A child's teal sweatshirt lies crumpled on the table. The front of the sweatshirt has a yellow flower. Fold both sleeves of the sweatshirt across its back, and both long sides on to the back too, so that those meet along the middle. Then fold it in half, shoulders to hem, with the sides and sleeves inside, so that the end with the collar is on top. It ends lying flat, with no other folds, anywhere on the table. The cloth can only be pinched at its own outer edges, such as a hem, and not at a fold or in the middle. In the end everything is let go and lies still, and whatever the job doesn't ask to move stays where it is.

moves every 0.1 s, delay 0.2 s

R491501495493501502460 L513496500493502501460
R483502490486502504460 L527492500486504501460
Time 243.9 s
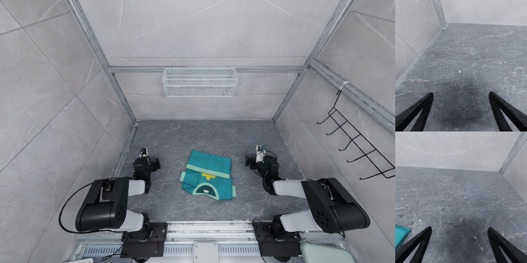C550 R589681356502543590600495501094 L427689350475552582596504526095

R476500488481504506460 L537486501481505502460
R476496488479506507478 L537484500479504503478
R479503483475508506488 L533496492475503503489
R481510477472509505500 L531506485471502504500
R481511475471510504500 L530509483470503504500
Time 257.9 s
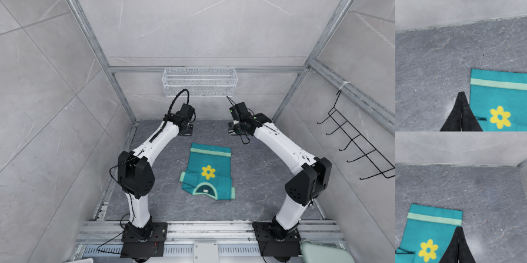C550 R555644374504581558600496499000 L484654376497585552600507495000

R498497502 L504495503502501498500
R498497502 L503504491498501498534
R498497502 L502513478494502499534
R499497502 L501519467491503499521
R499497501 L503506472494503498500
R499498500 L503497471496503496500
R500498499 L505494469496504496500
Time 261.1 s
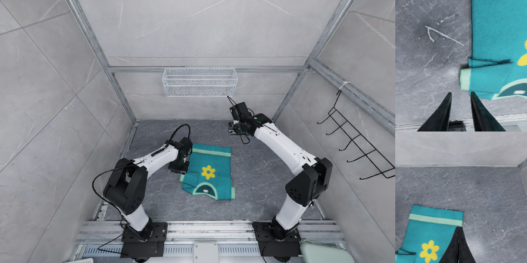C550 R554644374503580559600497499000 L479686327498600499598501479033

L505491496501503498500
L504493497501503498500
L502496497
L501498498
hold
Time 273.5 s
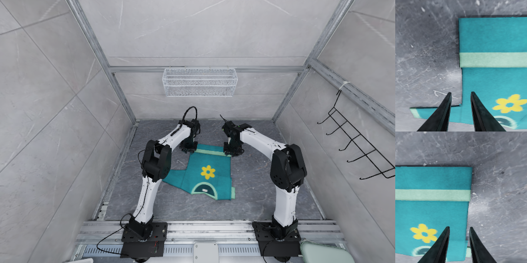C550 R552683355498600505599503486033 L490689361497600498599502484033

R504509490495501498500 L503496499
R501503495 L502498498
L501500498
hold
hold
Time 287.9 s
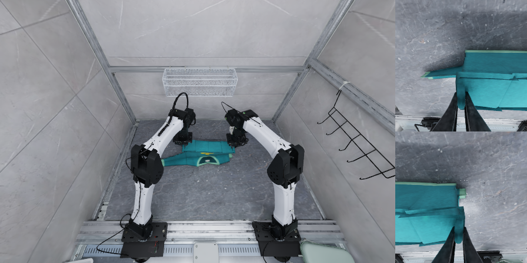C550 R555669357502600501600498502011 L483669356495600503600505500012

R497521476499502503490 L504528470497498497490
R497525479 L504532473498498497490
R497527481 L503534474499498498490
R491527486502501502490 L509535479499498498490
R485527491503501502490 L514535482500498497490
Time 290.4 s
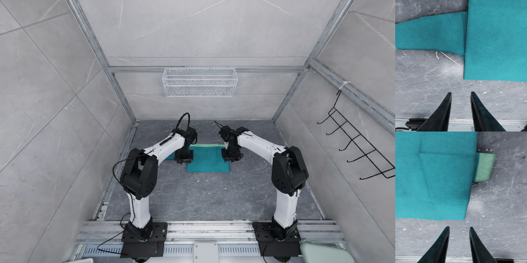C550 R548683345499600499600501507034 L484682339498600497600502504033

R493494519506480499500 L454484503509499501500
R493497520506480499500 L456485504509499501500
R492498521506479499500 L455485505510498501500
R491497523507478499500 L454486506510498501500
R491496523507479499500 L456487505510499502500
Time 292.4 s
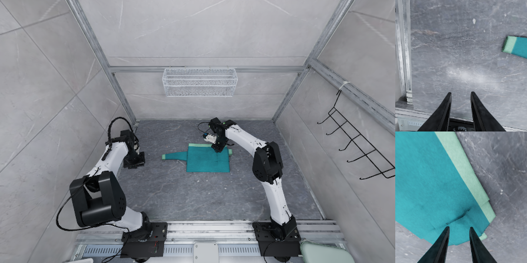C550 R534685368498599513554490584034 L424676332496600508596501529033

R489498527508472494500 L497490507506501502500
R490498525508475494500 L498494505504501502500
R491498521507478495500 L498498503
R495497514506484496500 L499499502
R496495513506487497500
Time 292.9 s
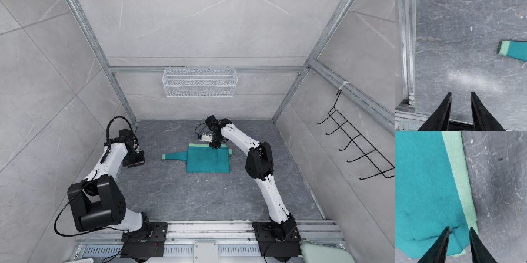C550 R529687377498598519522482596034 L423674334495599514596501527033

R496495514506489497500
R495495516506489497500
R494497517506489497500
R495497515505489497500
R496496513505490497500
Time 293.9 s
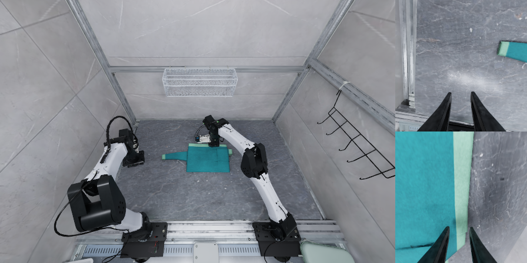C550 R526689381498598521502479598034 L423674334495599514596501527033

R499494507504498500500
R499494506504499500500
R499495505503500501500
R499495503
R499496502
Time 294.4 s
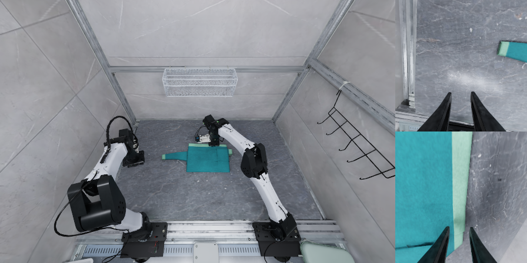C550 R526689382498597523499477597034 L423674334495599514596501527033

R500496501
R500496500
R500496500
R500497500
R500497500
R500497500
R500497500
R500497500
R500497500
R500497500
R500497500
R500497500
R501497500
R501497500
R501498500
R501500501
R502503502
R503506503500500501500
R503508503500501502500
R502511503
R502512503499500503500
R503512505500501503500
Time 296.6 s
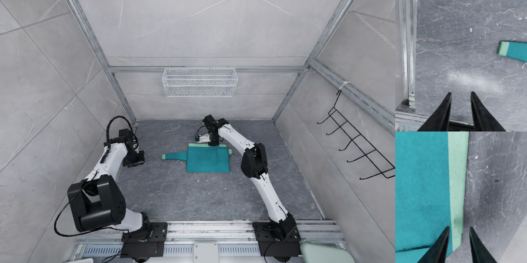C550 R526689383498597525499475597034 L423674334495599514596501527033

R504513505499501503500
R503513504
R500512503
R500516501
R500517499
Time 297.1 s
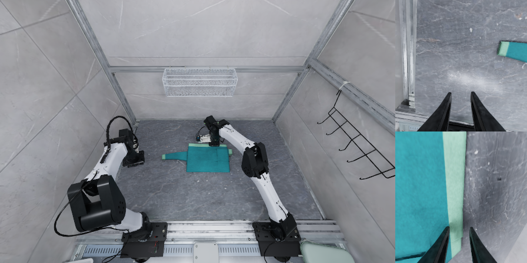C550 R527692385496597525501475597034 L423674334495599514596501527033

R501518500
R501517500
R500517500
R501518500
R501517499
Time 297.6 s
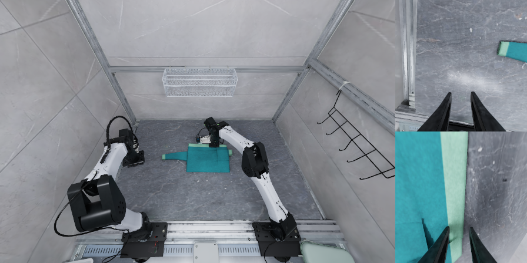C550 R527695385495597525501475597034 L423674334495599514596501527033

R501520499
R501523499
R500500500500500500500
hold
hold
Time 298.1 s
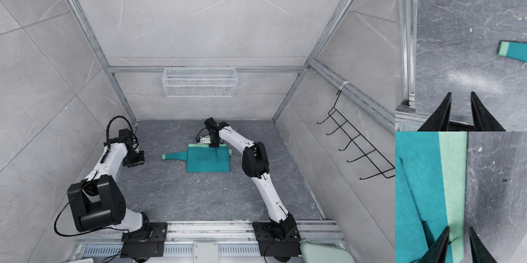C550 R527695385495596526501474597034 L423674334495599514596501527033

R501503500
R501505497499500500466
R501506494500500500466
R501507492500500500486
R501506492500500500489
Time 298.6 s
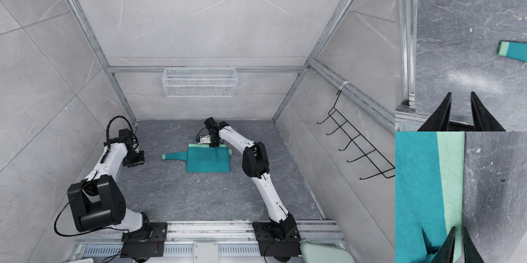C550 R527695384495596526501474597011 L423674334495599514596501527033

R500505496500501500489
R499505498500501500489
R499505498
R499505497
R499505497
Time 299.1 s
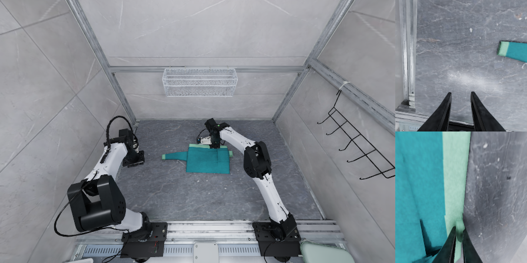C550 R528696383495597526501474597011 L423674334495599514596501527033

R499505497
R499505497
R499504497
R499504497
R500504497
R501504498
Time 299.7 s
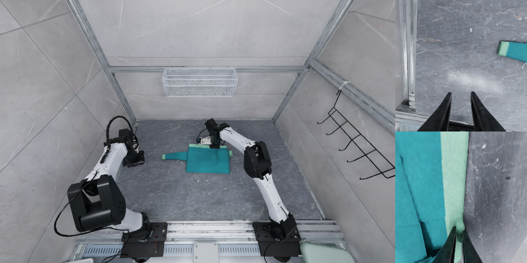C550 R527696383495596526502474596011 L423674334495599514596501527033

R501503498
R501503498
R501503498
R501503498
R501503498
R501503498
R501503498
R501503498
R501502498
R501502498
R501502499
R501502499
R501502499
R501502499
R501502499
R501502499
R502487496
R503473493
R503460491
R501447492501499502490
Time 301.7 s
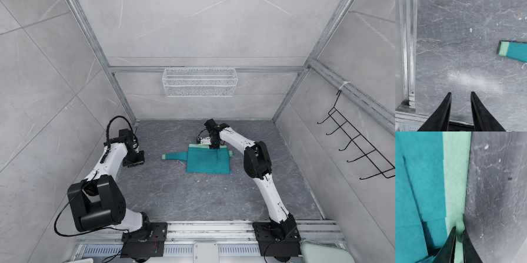C550 R527696382495597525502475597011 L423674334495599514596501527033

R498434496504499503490
R497427499506499505490
R497425498507499505490
R499428495506499504490
R499433493505499504490
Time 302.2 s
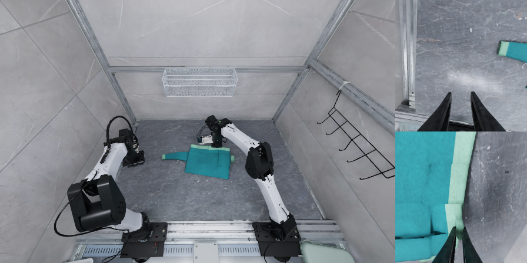C550 R530682377498598520501480598011 L423674334495599514596501527033

R499439485505500503490
R499443477505500502490
R498446473506500502490
R497447472508501502490
R498449473508502501490
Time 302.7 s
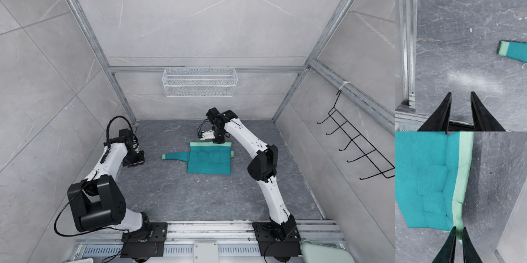C550 R529667371497598521500479598011 L423674334495599514596501527033

R499452476509502501490
R500453477509502501490
R501454475509503501490
R501454475509503501490
R501462470510503501490
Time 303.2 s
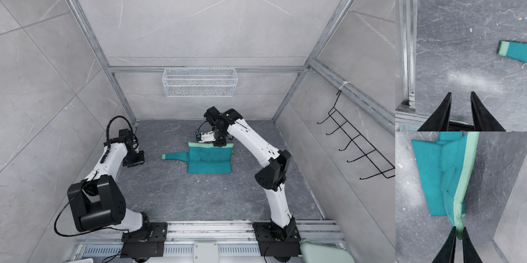C550 R528651357499597525497475597011 L423674334495599514596501527033

R501470465512503501490
R501476466513503502490
R496475471516503504490
R493476475518504506490
R492480475518505505490
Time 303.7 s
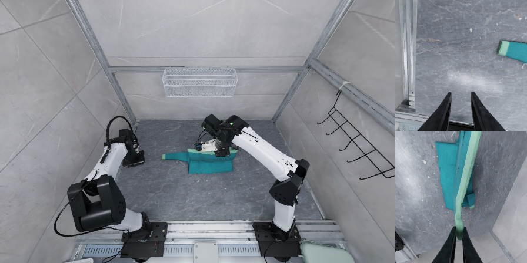C550 R529645340503596528494472596011 L423674334495599514596501527033

R492486474517505505490
R492490474517505506490
R494492478516505507490
R494498480515505508490
R493503482514506509490
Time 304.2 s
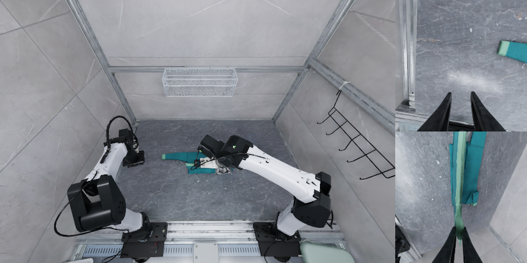C550 R528645322505592540492461592011 L423674334495599514596501527033

R493508482513505508490
R491510481512505509490
R490511481512505510490
R490510481512505510490
R489514484511505510490
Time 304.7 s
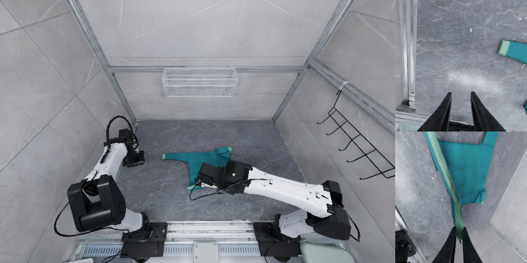C550 R529655307507588547490453588011 L423674334495599514596501527033

R489519487510505511490
R489521491508505511490
R488522492507505511490
R486523494507505511490
R485526494506504511490
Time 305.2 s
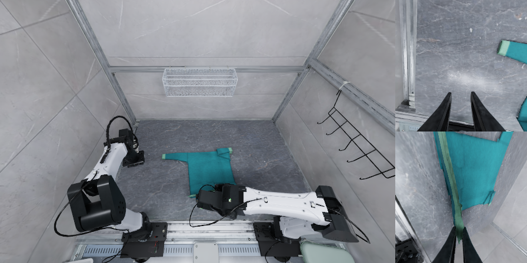C550 R531666298507586551491449586011 L423674334495599514596501527033

R486530493506503510490
R485534492505503509490
R484535492505503508490
R483521498505503508490
R483507503505503509490
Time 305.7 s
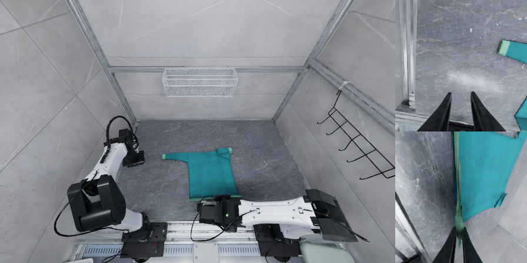C550 R531682291506585553493448585011 L423674334495599514596501527033

R484497506504503509524
R486494506504502507524
R489481499504502506519
R489468492504501505500
R489466491503501505500
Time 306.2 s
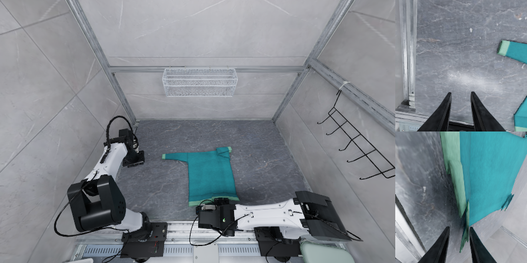C550 R530685291504584553496447585033 L423674334495599514596501527033

R494467501501505507500
R503471513500509508500
R506477521497515510500
R505482524495519513500
R503490525493521515500
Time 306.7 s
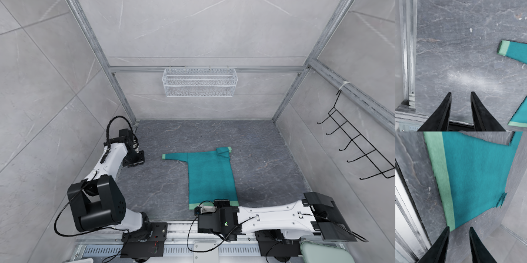C550 R529677289503584554501446584033 L423674334495599514596501527033

R502496524492521517500
R501499524491521518500
R501501524491521518500
R501503524491521517500
R500504524491521516500
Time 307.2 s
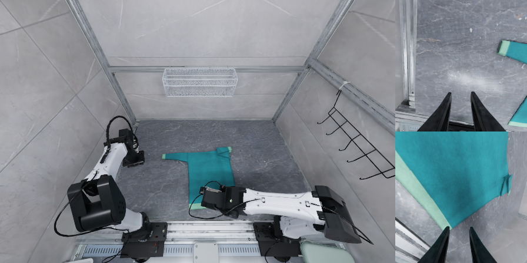C550 R534676300506588546530454583033 L423674334495599514596501527033

R500504524492521516500
R500505525492521516500
R499505526492522515500
R499506527491522515500
R497505525492520513500 L514504502499502500500
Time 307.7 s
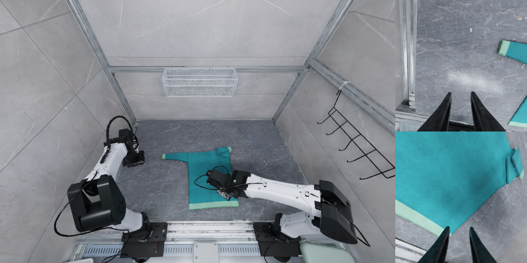C550 R540679311506594534562470572033 L423674334495599514596501527033

R493501525494518512500 L528507504498504500500
R490497524496516512500 L540511505497506500500
R489496518498511510500 L531511503497504499500
R492497518497511509500 L529514501495503500500
R493497521497512509500 L531517501494503500500
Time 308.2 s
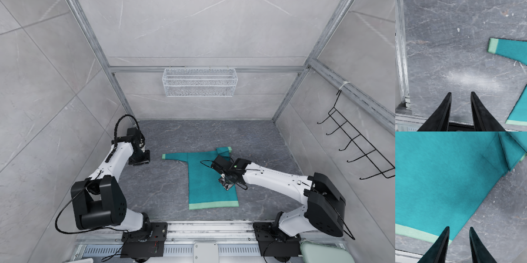C550 R543682318506597525578480559033 L432674336496599515598501521033

R495497526496515509500 L538519502494504500500
R495497520497511507500 L530515502495503500500
R496497518497511507500 L528513504496502500500
R497497518496512507500 L531512506496502501500
R498498523495515508500 L538514507496504501500
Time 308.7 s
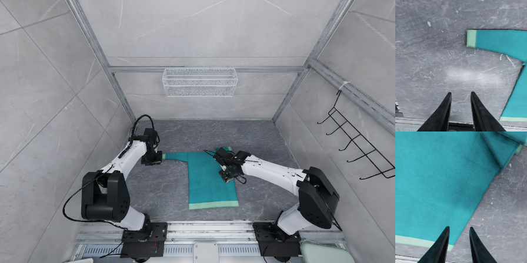C550 R545683324505598519587486547033 L445677336497599510599502513033

R498498520497512507500 L530512504496503500500
R498499519496512506500 L528511503496502500500
R498500519496512506500 L531510504496501500500
R498500524495514507500 L539510505495502500500
R499500519497511506500 L532511501495502500500
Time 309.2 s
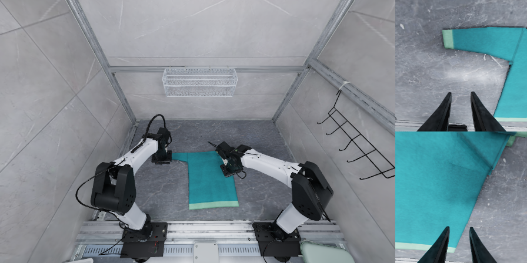C550 R547684329504599512594492533033 L458680340497600508600502508033

R499500519496512505500 L529512499494501500500
R499501519496513505500 L531514498494501500500
R499503523496514505500 L536514500493502500500
R500503519496512505500 L531514497494502500500
R500502517497510504500 L525514496494500500500
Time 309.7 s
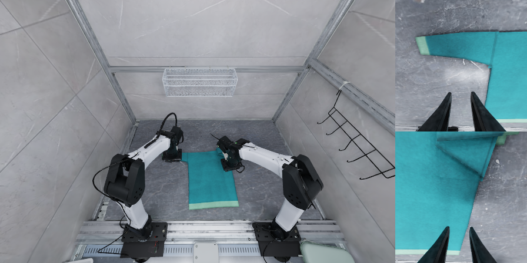C550 R548686335503600507598495519033 L471682342498600506600502503033

R498500515497509504500 L519514496494499500500
R498500515498508504500 L519515497494499500500
R499500515498508504500 L518515496494500500500
R499500513498507504500 L516514494494501500500
R498500512499506504500 L512513494495500500500
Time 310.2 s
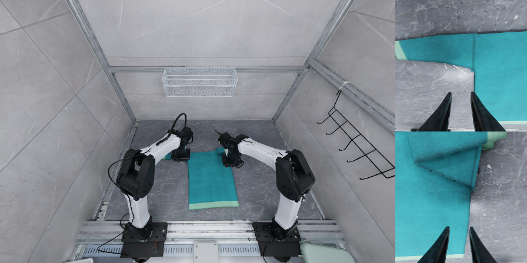C550 R550688340503600502600497508033 L481685344498600504600502501033

R497499511499505504500 L511512494495500500500
R497499510499505504500 L510512494495500500500
R497499511499505504500 L510512495495500500500
R498500511499504503500 L510512495495500500500
R497499510500503503500 L507511494495500500500
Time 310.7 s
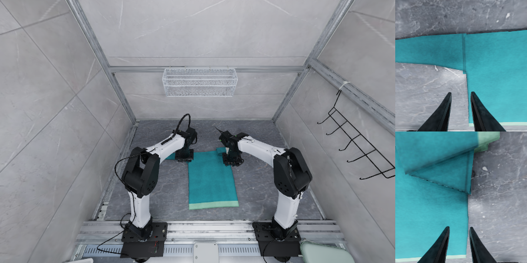C550 R551689342502600499600498501033 L486686344498600503600502501033

R497498509500502503500 L505510494495500500500
R497497508500502503500 L503509493495500500500
R496497508500502503500 L502509494496501501500
R497498508501502503500 L502509493496501501500
R497498508501502503500 L502509493496501501500
